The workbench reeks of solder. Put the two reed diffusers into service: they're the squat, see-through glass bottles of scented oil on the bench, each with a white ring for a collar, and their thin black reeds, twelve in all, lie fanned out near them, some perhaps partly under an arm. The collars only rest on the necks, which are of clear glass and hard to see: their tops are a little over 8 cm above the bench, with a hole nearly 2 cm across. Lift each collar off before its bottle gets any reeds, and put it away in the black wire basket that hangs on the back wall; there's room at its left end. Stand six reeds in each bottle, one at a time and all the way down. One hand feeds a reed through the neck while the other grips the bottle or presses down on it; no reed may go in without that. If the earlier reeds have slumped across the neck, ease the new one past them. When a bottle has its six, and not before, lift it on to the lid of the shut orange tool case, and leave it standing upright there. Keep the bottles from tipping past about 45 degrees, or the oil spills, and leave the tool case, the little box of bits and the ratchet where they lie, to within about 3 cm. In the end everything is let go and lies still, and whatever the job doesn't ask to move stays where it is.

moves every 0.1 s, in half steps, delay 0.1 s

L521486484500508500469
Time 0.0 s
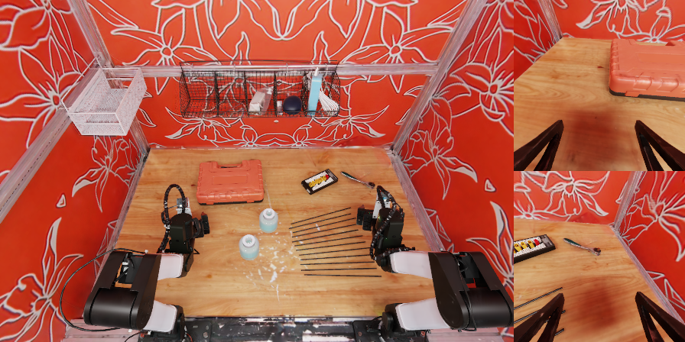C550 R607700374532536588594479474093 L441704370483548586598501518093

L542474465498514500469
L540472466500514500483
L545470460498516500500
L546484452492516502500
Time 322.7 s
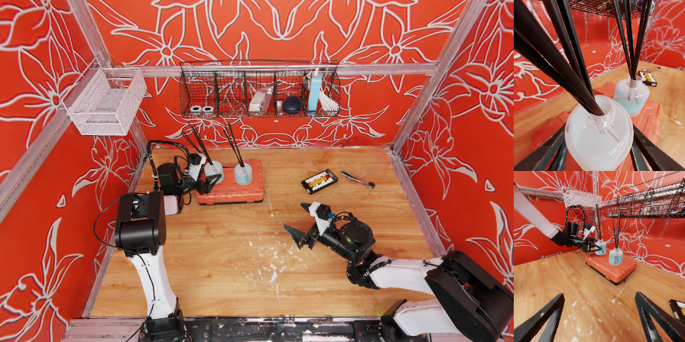C550 R527677353423502564564500577092 L461689409569520570571497430068

L491532504
L492534502
L492534502
L492530502
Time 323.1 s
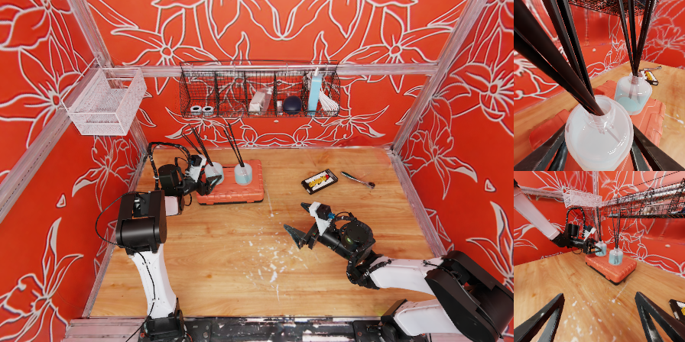C550 R527677353423502564564500577092 L461691409569519570571497430068

L492528500
L492524500
L492524500
L492524500
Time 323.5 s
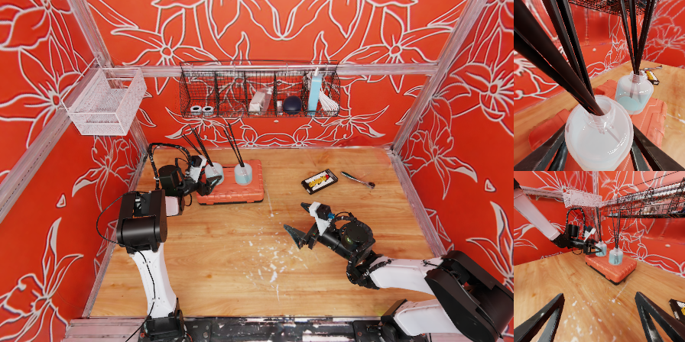C550 R527677353423502563564500577092 L461692409569519570571498430068

L492524500
L491522498
L493514497
L497506496
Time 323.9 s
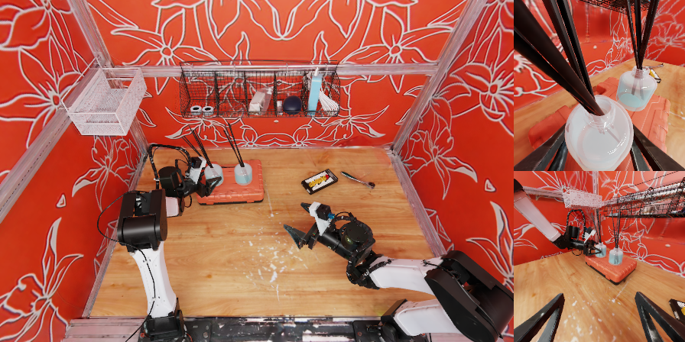C550 R527677353423502563564500577092 L460694409569520570572498430068

L500506498
L502506498
L502506498
L502504498
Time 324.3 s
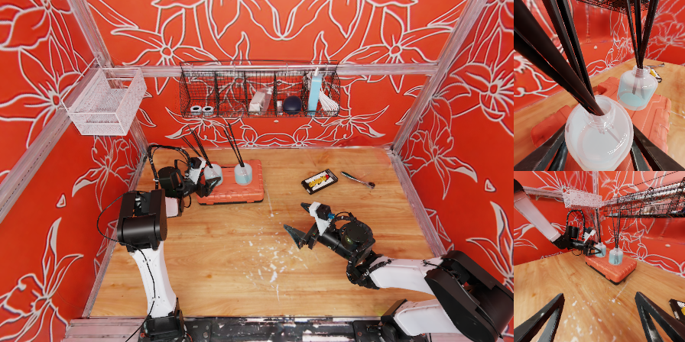C550 R527677353423502563564500577092 L460694409568519570572499430068

L502504498
L502504498
L502504498
L502504498
L502504498
L502504498
L502504498
L502504498
L502504498
L502504498
L502504498
L502504498
L502504498
L502504498498500498525
L502504498498500498525
L500502500498500498518
L499498504
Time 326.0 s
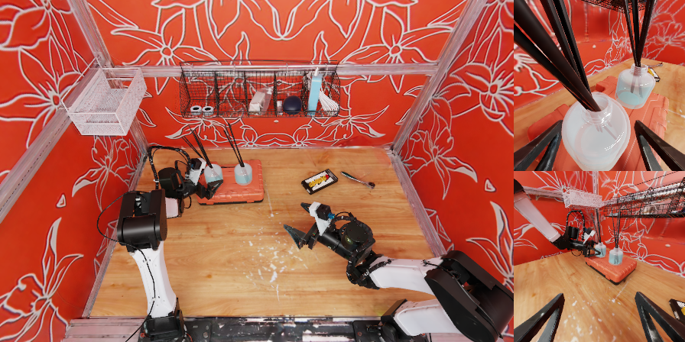C550 R527677353423502563564500577092 L460695408569520569571498430092

L499498504
L497498505
L497498505
L499498504
L479492486
L458484465
L440480445
L436466433
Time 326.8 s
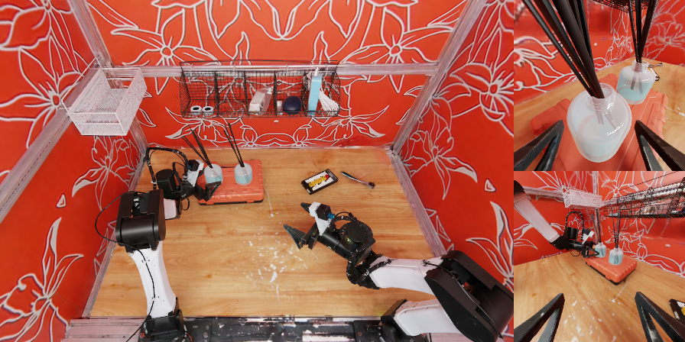C550 R527677353423502563564500577092 L456697406568521570572494431092

L447450439511504504500
L473452454513506504500
L482462459511508504500
L486474460507508503500
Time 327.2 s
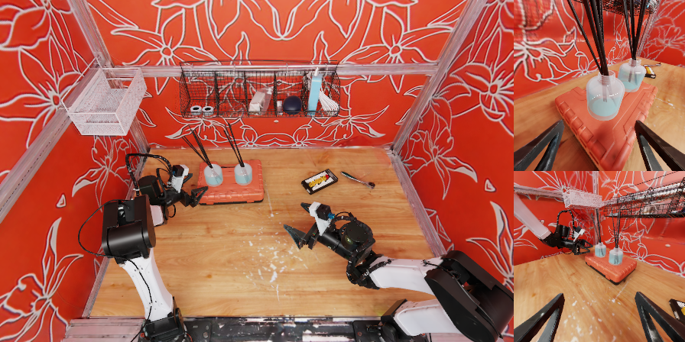C550 R527677353423502563564500577092 L447693399567520571574494433092

L482476461505506503500
L481472465507504505500
L488472470507506505500
L493474473507506503500
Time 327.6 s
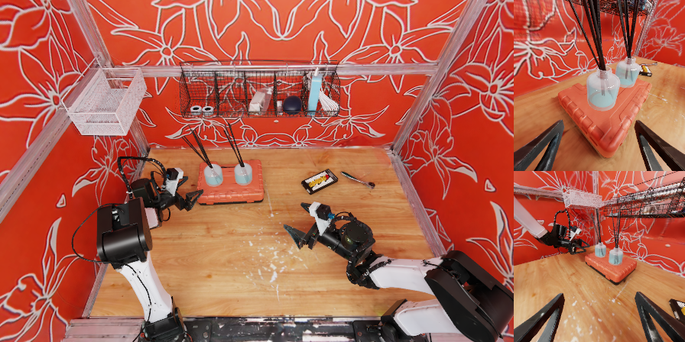C550 R527677353423502563564500577092 L443692395568521571573494432092

L493478473507504503500
L493478475507504503500
L493476475507504503500
L494474479507504503500
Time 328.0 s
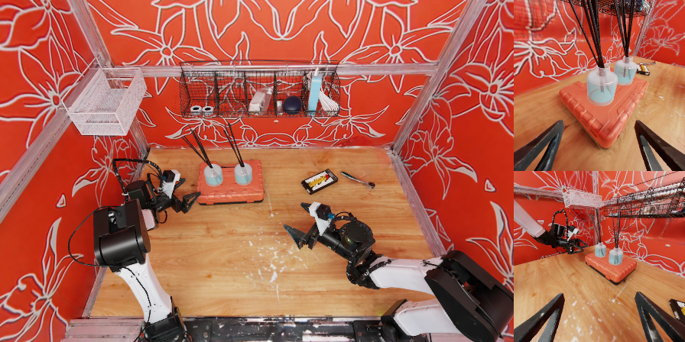C550 R527677353423502563564500577092 L441692392568521570573494432092

L498476482507504503500
L503478483507504503500
L506480487507504503500
L504478487507504503500
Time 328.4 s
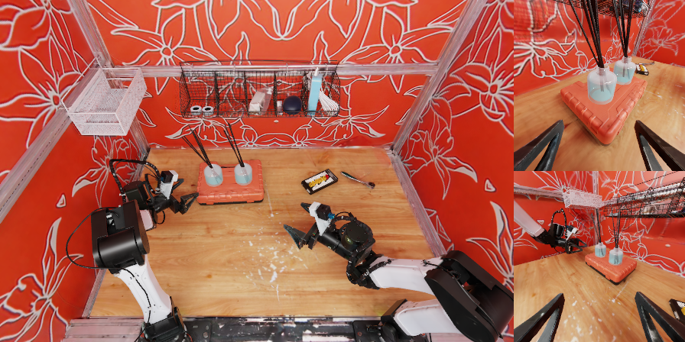C550 R527677353423502563564500577092 L440692391568521570572494431092

L504478489507502505500
L502478489507502505500
L502480491507502503500
L501488496
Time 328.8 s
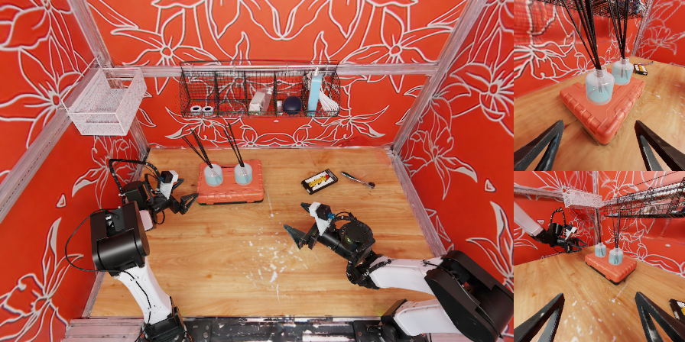C550 R527677353423502563564500577092 L440690390569520570572496431092

hold
hold
hold
hold
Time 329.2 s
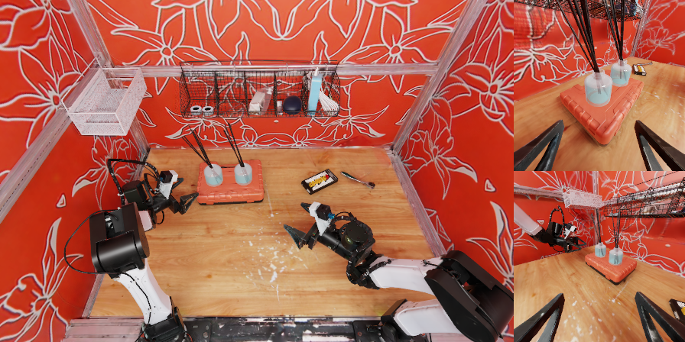C550 R527677353423502563564500577092 L440689390569519570571497430092

hold
hold
hold
hold
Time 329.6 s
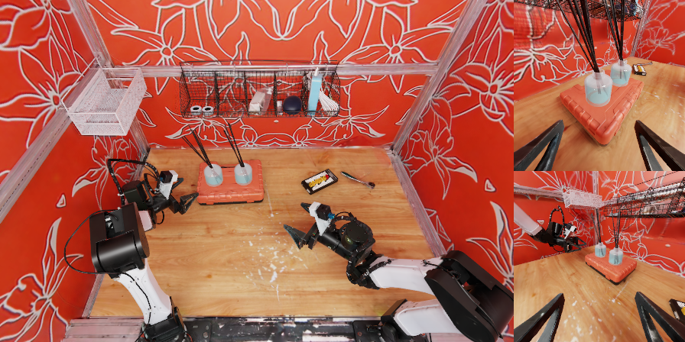C550 R527677353423502563564500577092 L440689390569519570571497430092

hold
hold
hold
hold
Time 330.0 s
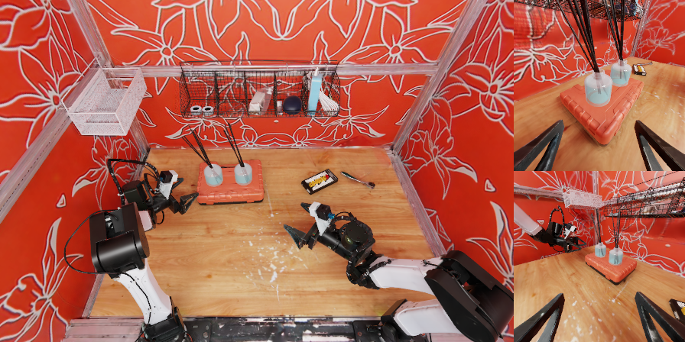C550 R527677353423502563564500577092 L440689390569519570571497430092

hold
hold
hold
hold
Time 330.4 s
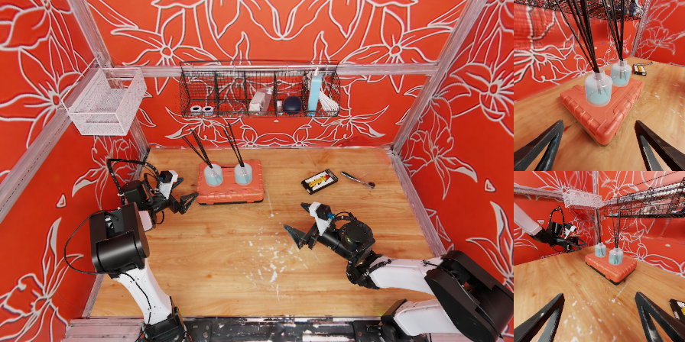C550 R527677353423502563564500577092 L440689390569519570571497430092

done
